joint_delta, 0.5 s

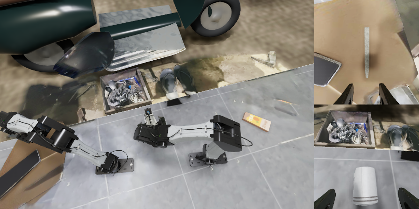R joints 77 88 53 -28 47 51, 196 42 125, 79 13 -60, 21 -98 7, 92. L joints 66 116 94 -53 0 0, 181 659 92, 11 24 -97, 91 -41 0, 38. Camera -165 27 973, 48 -3 -88, -8 -100 -1

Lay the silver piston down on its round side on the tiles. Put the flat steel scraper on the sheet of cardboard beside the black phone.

R492484515497490509501 L499487527500500499501
